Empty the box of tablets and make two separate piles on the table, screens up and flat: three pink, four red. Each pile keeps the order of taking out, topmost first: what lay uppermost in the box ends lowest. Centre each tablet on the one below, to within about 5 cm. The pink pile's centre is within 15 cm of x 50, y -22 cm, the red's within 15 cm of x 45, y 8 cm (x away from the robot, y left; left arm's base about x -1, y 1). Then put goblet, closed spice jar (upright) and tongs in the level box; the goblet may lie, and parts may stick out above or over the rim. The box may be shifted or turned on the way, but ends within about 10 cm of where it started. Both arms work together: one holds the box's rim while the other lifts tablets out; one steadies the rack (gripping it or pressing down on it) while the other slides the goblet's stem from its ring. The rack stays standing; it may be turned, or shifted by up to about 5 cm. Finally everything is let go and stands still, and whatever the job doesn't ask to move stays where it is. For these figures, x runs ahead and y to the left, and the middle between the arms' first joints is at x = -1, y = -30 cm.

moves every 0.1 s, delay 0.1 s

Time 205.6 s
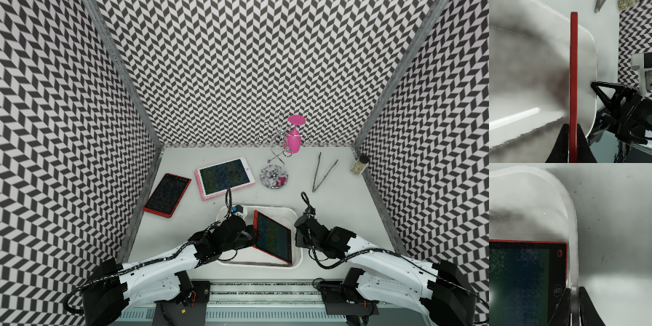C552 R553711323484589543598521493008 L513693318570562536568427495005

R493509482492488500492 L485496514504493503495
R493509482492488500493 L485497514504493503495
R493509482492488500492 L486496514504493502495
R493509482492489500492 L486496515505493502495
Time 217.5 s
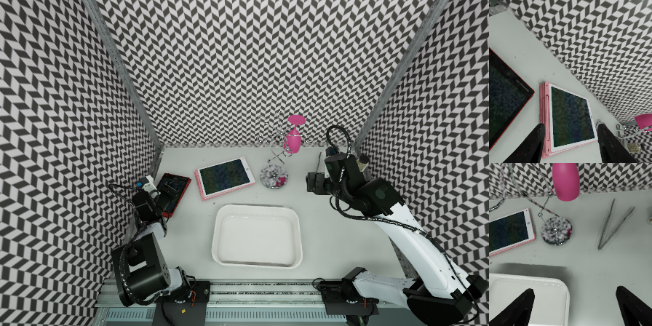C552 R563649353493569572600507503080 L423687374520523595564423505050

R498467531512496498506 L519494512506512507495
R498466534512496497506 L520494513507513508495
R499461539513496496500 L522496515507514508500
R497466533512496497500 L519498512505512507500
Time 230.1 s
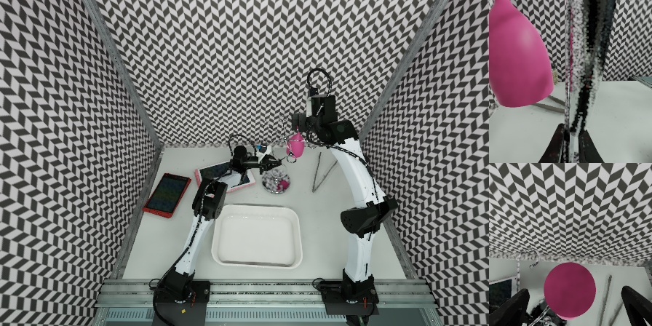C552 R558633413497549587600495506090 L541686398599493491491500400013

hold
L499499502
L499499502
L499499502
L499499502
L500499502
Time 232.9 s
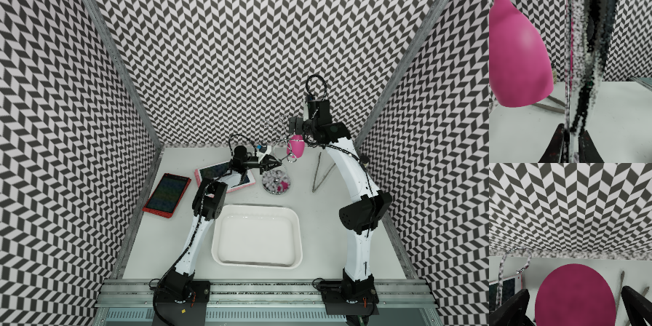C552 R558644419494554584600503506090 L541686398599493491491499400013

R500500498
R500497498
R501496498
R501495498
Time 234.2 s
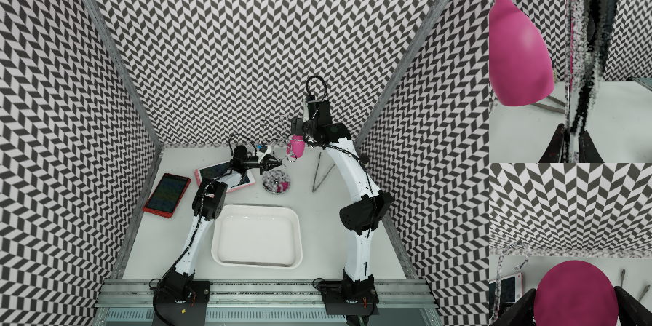C552 R558645418493555583600504506074 L541686398599494491491498400013

R500500498499500499490
R501504497497500499490
R500504498497500499490
R499500500
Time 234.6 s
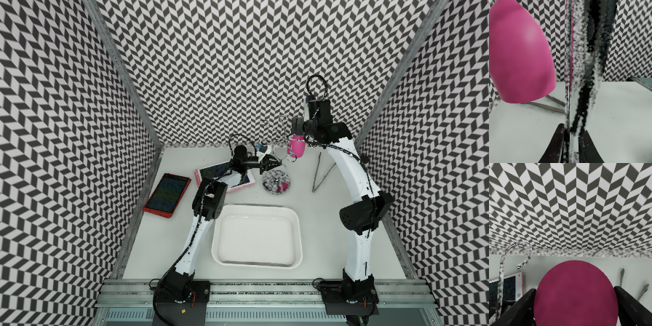C552 R558644417493555583600503506074 L541686398599494491491498400013

R497499503499500500490
R496504506499501499490
R492515507497501499490
R490521508496501499490
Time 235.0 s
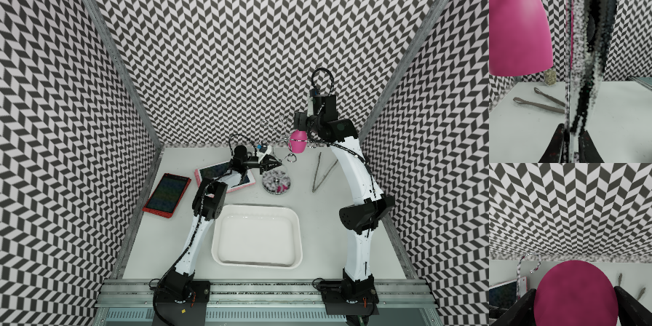C552 R559636416493551586600505506074 L541686398599494491491499400013

R489521506496501498490
R486518504497501498490
R486517501
R487517499
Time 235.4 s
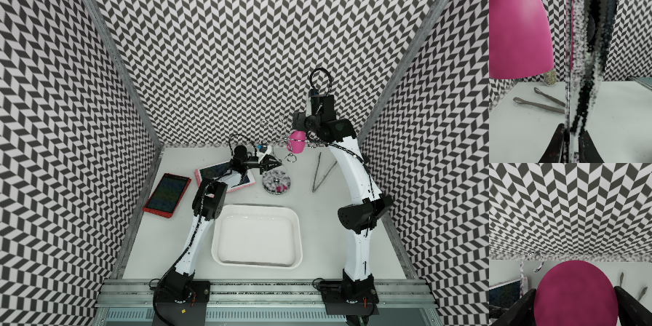C552 R557636416493551586600505506074 L541686398599494491491499400013

R491518497497501499490
R494514494
R496503492
R496493491504500500490
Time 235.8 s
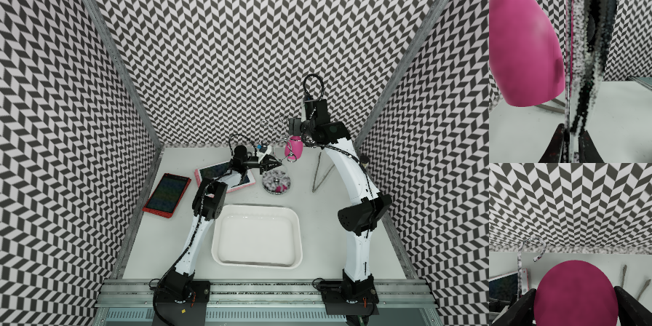C552 R555643414493557582600504506074 L541686398599494491491499400013

R497490491505500500490
R498494491504500500490
R501497493503499500490
R501501493
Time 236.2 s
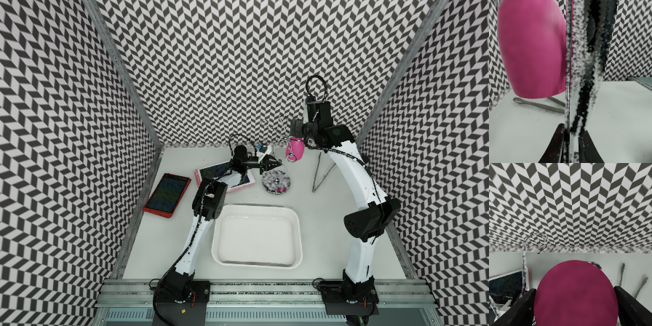C552 R555641410493554584600504505074 L541686398599494491490499400013

R505502492501497499490
R509503492500496499490
R513505493499495499490
R514506495499496499490
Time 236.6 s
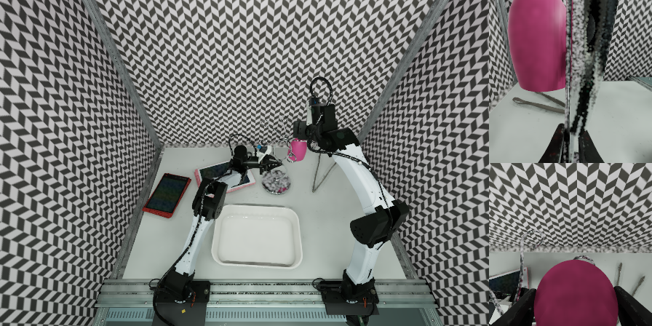C552 R558640408493553585600504505074 L541686398599494490490499400013

R513506499499496498490
R509505502500497498490
R507504503500498498490
R506505503
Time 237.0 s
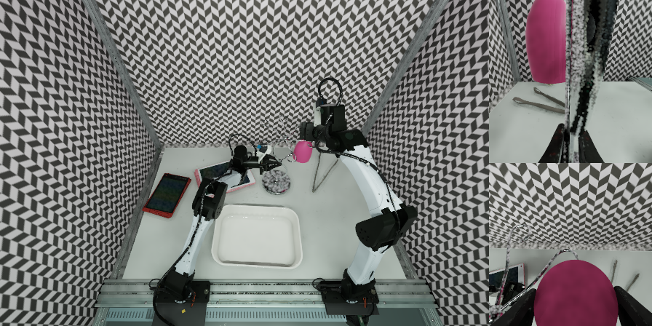C552 R563641406492554583600505507074 L541686398599494491490498400013

R506504503500500499490
R507504503
R508504503500501499490
R506504502
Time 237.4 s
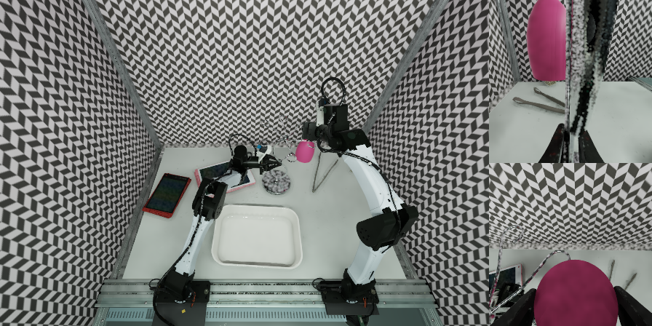C552 R566641407493555583600505506074 L541686398599494491490498400013

R504504502
R501504501
R499504501
R499504501
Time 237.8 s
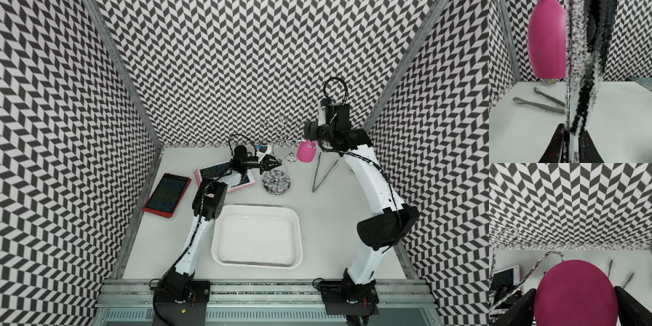C552 R568641407493555583600505505074 L541686398599494491490498400013

R499504501
R499503502
R499501502
R499499502
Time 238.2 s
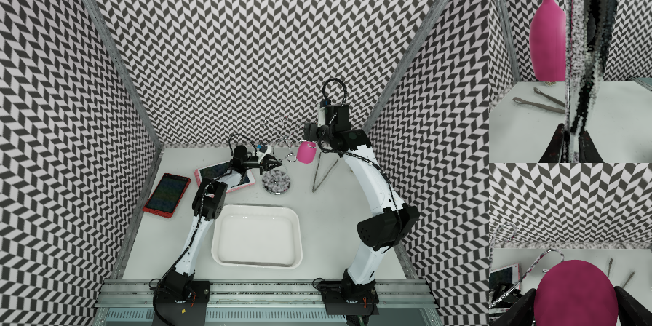C552 R568642407493555583600504505074 L541686398599494491490498400013

hold
hold
hold
hold
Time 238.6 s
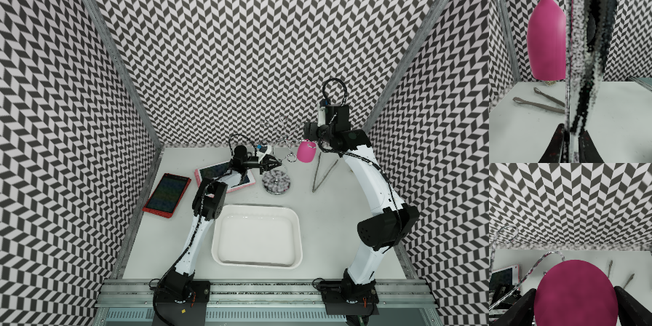C552 R568641407493555584600504505074 L541686398599494491490498400013

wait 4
R502503498499499499490 L500500500500500500526
R504504497498498498490 L500500500500500500526
R518497496500501498490 L500500500501500500522
R531487496503504499490 L499496499504500499500
R528487496503504500490 L499493499505500498500
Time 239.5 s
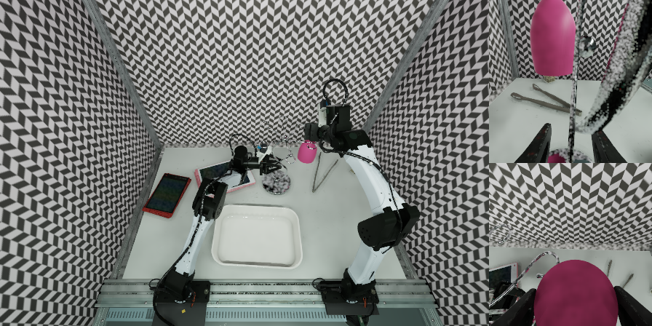C552 R570642407493555583600503506074 L542688398599495491491494401039

R526488486503503500490 L499493499505500498500
R523493476502502499490 L499493499505500498500
R519499464500500499490 L498497498504501500500
R516497460 L496500497503503502500
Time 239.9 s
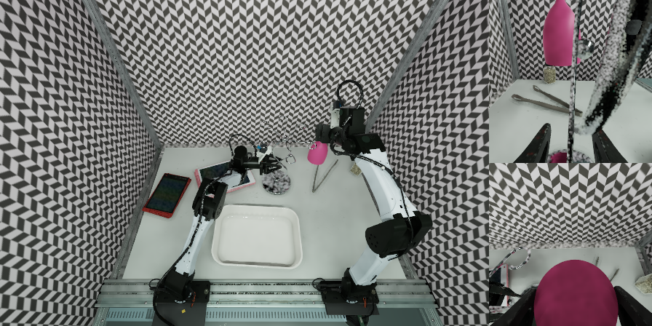C552 R580641402498555584600502501074 L542687398599494491491496401039

R511495468501499500490 L496502497502503502500
R502497468500497499490 L489502497500503504500
R495501466499496499490 L484501497500503505500
R493508463497495499490 L480500497500503505500
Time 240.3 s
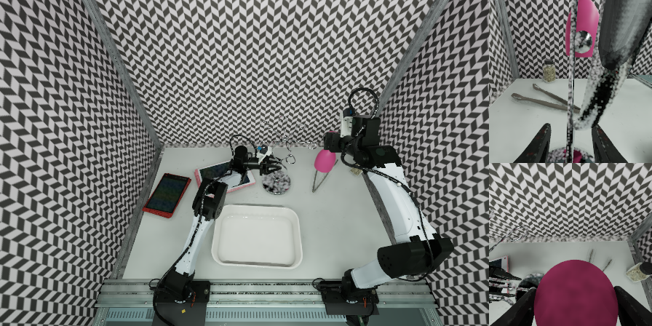C552 R583639390498554584600502502074 L541690398599496490490497401039

R488506460498493499490 L473489499501502504500
R481505460498491499490 L470477500503500503500
R476507460497490499490 L469469500504500502500
R473508462497489499490 L471466500506499502500
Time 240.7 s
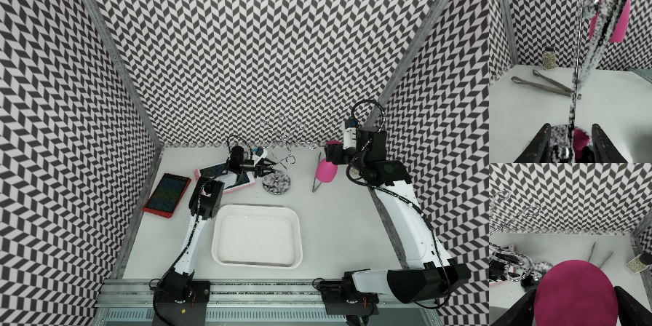C552 R580639377493553584600501508074 L535695399600502491491492401039

R470508464496488499490 L473469501506498502500
R471509467496488499490 L475474500506497502500
R467508470497487499490 L473475501505494501500
R465508472497486499490 L471475502505491501500
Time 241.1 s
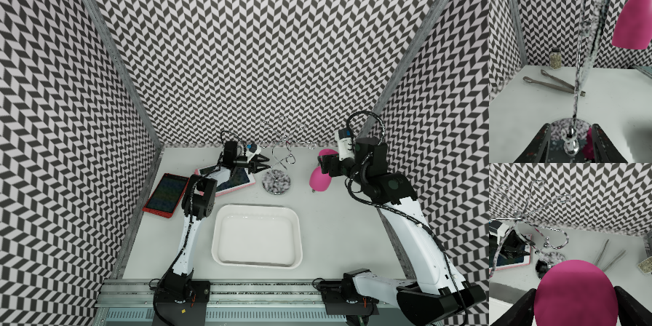C552 R571639366482552584598501520074 L527690401600504495495496400039

R464507475498486499490 L471473504505489501500
R462505479499486499490 L470471504506488501500
R460505482500486499490 L470472503506486501500
R460504485500487500490 L471475502505486501500
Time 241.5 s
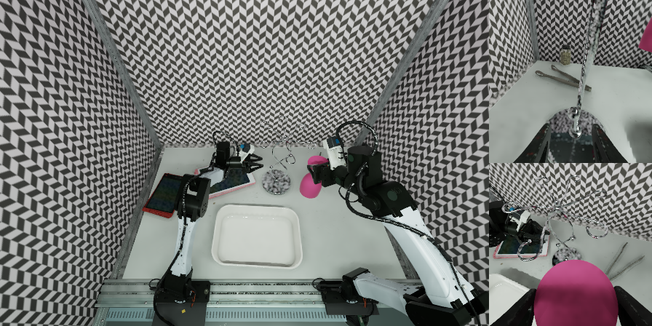C552 R559638358469551580594501535074 L519689402600507506507495400039

R459504489501488501490 L470477502505485501500
R458503491502489501490 L468477503505485501500
R456503493503489502490 L467477502505484501500
R455507495502490502490 L466476501505483501500
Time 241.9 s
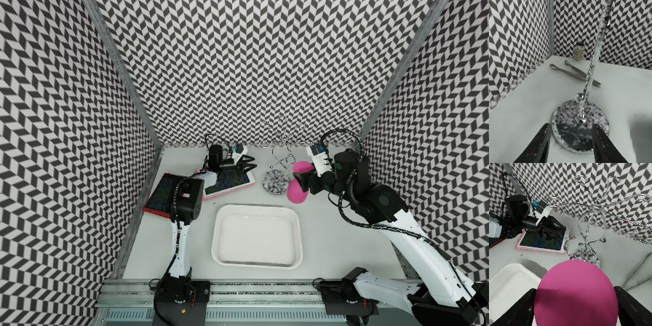C552 R545639353456550575586500550073 L510689402597511521521494403039

R455511498501491501490 L466476500505483501500
R454514498501491501490 L466477500505483501500
R467511501500495501490 L474477501505487500500
R467510500500495501490 L473479500504487500500
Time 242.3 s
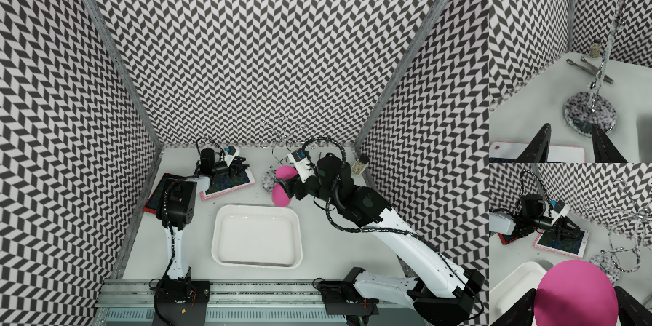C552 R533641350447548570580500561073 L502689401593513535536495407039

R464510499500494501490 L472480498503486500500
R456513496500492501490 L468481495502484501500
R465513498500494501490 L473478497504487500500
R465514497500494501490 L472477498504487500500
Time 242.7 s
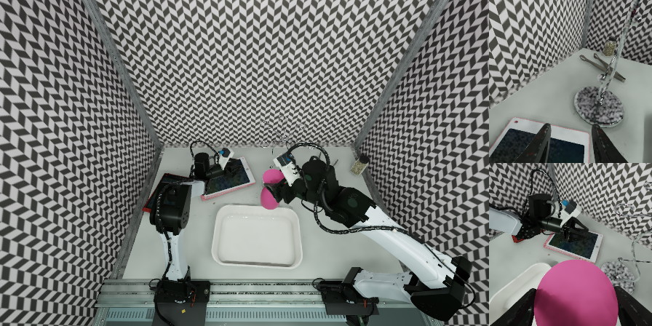C552 R520644347439547564573500569073 L493689400586517548550494414039

R462515496500493501490 L471480496504486500500
R454516494500491501490 L467483493502483501500
R464515496499493500490 L474481495503487500500
R465516496500493500490 L473479496503486501500
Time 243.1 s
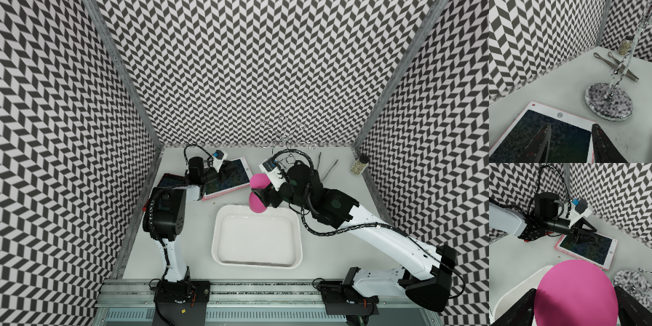C552 R511646345434546560567500574073 L486690399579519558560494420039

R462513495501492501490 L470481495503484501500
R457514494501491502490 L466485491502483501500
R454520494501490502490 L461485489501480501500
R454521495502491503490 L458485489501477502500
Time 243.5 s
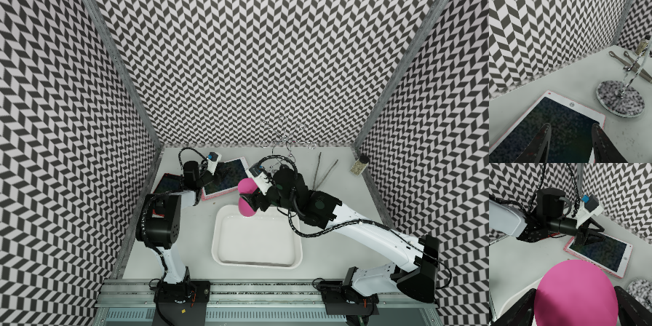C552 R499652343429546554561500579073 L477689396568523570573494432039

R463516497503493504490 L466484491502481501500
R469525498502495503490 L465485489502480501500
R473532499502496503490 L461489487500478502500
R479528500502497502490 L467491488500482501500
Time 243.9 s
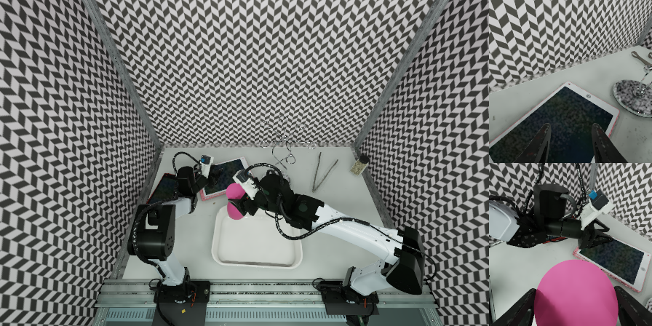C552 R489658342425543550556500583073 L467689393552526582585496447039

R485535499500497500490 L468489489501482501500
R491536499500498499490 L469491488500482501500
R494540498499499499490 L468495484499481501500
R495542498498499497490 L467493483499481501500
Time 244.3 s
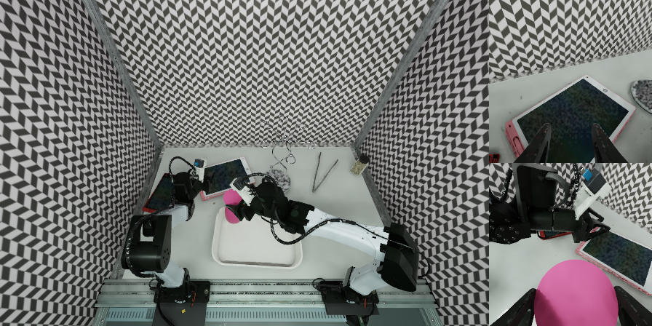C552 R487666342424543549554500584073 L460689390538528588592498461039

R495537498498499497490 L469492484500481501500
R494529498 L471493485499483501500
R495523498499499499490 L475495487499485501500
R495517498 L482495491500490500500
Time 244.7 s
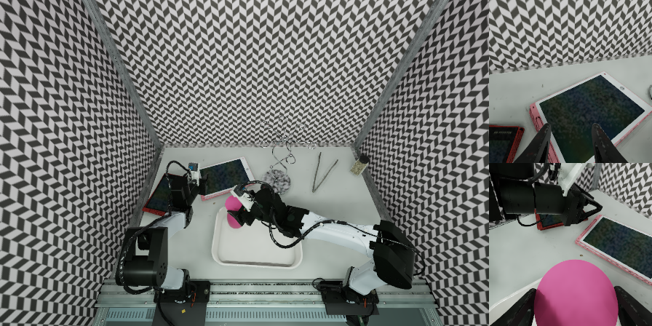C552 R488677342425546548554500584073 L451688385521530593598500478039

R495517497498499498490 L488494491501493500500
R496517497498499497490 L493493491502496499500
R497521496497499496490 L495490491503498499500
R498523496497499496490 L497487491504499499500
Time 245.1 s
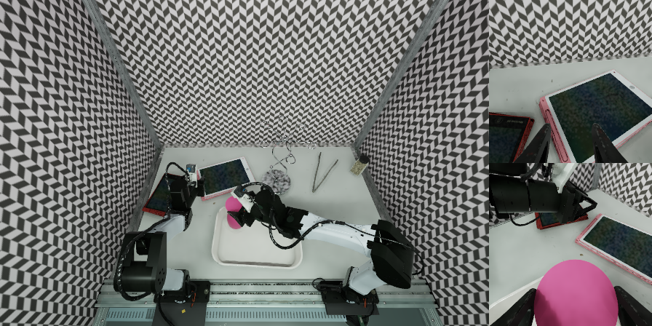C552 R488679342425546548554500584073 L448688383514532594599501485039

R498524496497499496490 L498486492504499499500
R498524496497499496490 L498486491504499499500
R497521496497499496490 L498488493503500499500
R496517496498499497490 L499491494
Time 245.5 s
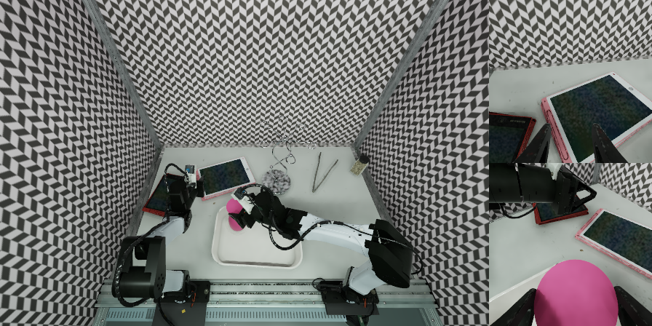C552 R488682341426548548554500584073 L448687382514530594599501485039

R496514497498499498490 L499493495
R496514497498499498490 L499493495
R496514497498499497490 L499493495
R496514497498499497490 L499492496
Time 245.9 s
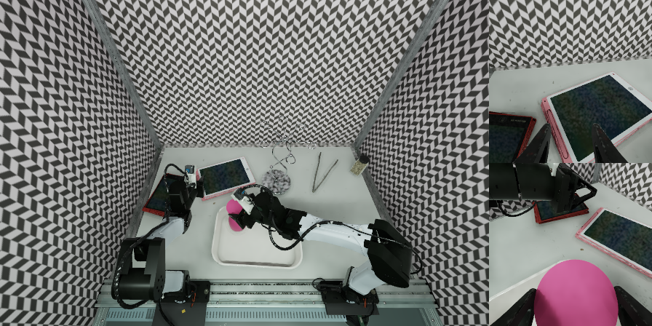C552 R488683341426548547554500584073 L448686381514530594599501485039

R497512497498499498490 L498493497
R499506498 L498497498
hold
hold
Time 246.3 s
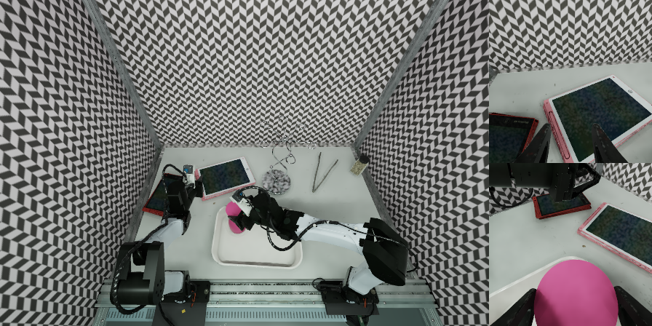C552 R487686341427550546553500585073 L447684380513528595599501486039

hold
L502499500
hold
R500501500500500500518
R500501500500500500518
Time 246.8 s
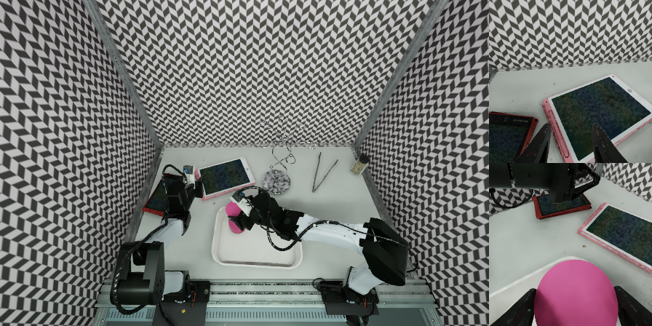C552 R487686341427550546553500585073 L447685380513528595599501486039

R500501500500500499514
hold
hold
hold
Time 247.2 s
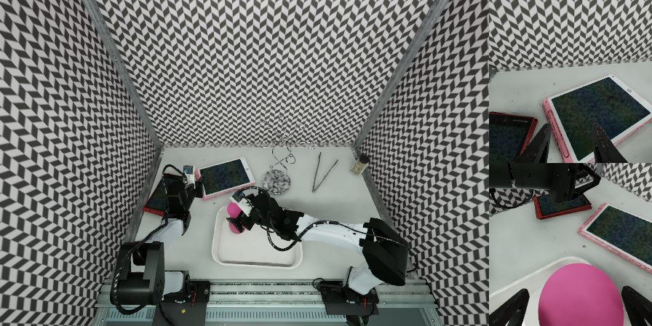C552 R487686341427550546553500585091 L448685380514528595599501486039

R507507496497500495500
R514513492494500490500
R519495492494502492500
R521471494496504497500
R530450500499508503500
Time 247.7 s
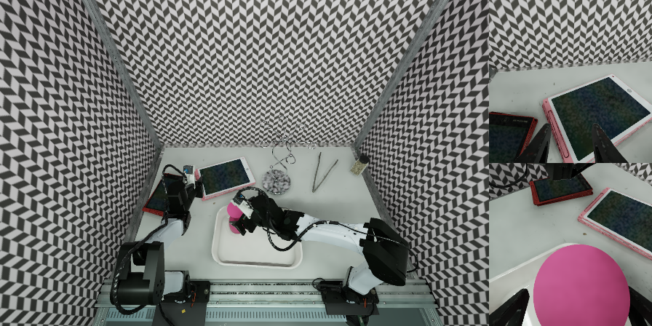C552 R491690338431559543553500585091 L448684380514528595599501486039

R538439506500512507500
R546453510499514506500
R551472514497516503500
R552487513496516500500
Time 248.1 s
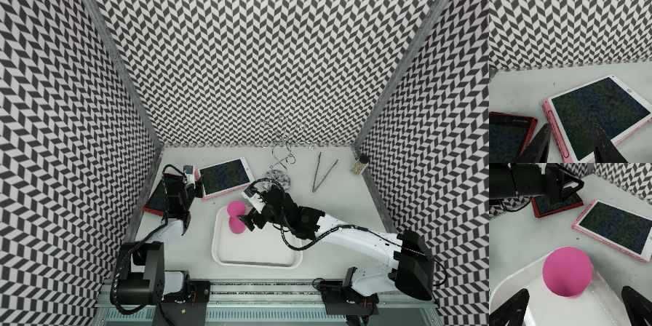C552 R500674338431553548559504581091 L448684380514528595599501486039

R539499507496512498500
R539500507496513498500
R542497510497514499500
R551494513497517500500
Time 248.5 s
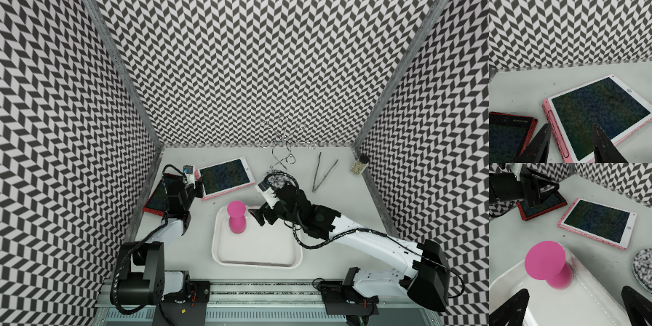C552 R511672341436555554568506573091 L448684380514528595599501486039

R541493510498514501500
R539493510498514501500
R541496511498515500500
R549497513497517499500
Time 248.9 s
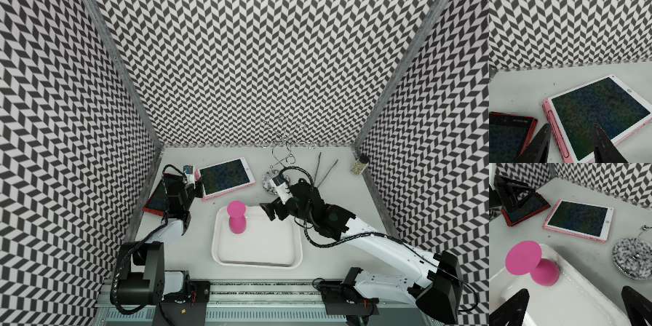C552 R521669344442554561576508565091 L448684380514528595599501486039

R539497510498514499500
R539497510498514500500
R541498511498515500500
R548497513498518500500
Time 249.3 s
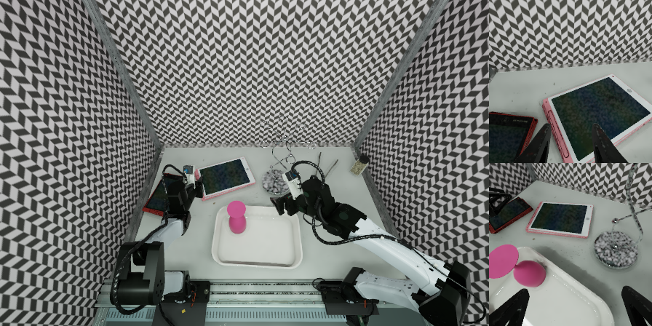C552 R531668348450555567583509554091 L448684380514528595599501486039

R551495514498520500500
R550496514498520499500
R549497514497519499500
R549495515497520499500
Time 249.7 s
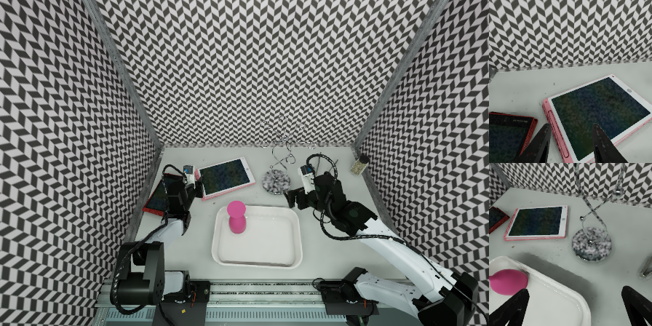C552 R547668354464557574592510537091 L448684380514528595599501486039

R549491515498520500500
R545487515499519500500
R545488516499519500496
R545490517498519499500
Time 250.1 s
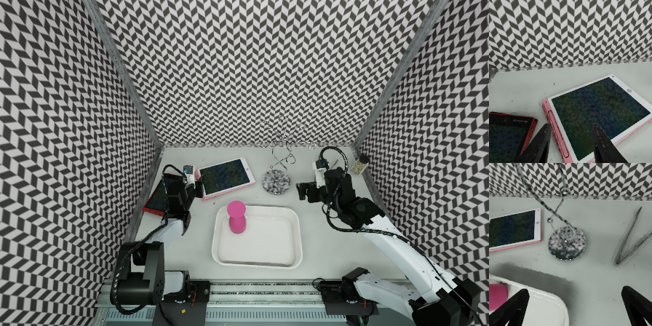C552 R560668359479560577598511519090 L448684380514528595599501486039

R545493517497519498500
R545495517497519498500
R546495517497519498500
R546495517496519498500
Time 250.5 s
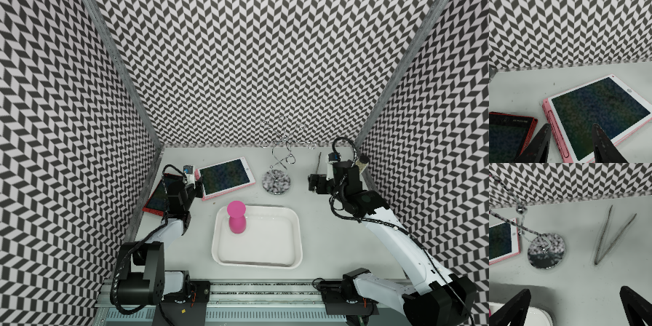C552 R573667365493562578600510501087 L448684380514528595599501486039

R546495518496519498500
R546496519496519498500
R546498518496519498500
R546499519495518498500
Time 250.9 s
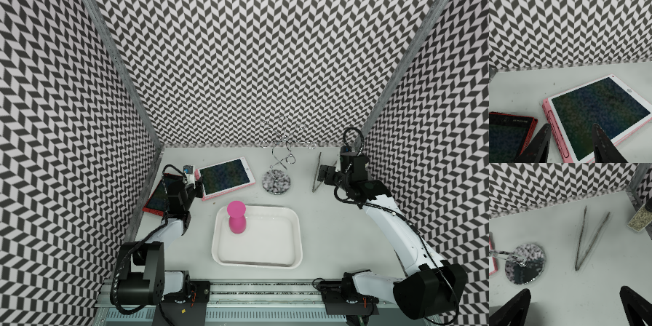C552 R586668372508566575598508483087 L448684380514528595599501486039

R546500519495518498500
R546500519496518498500
R534499511497513498500
R533500511497513498500
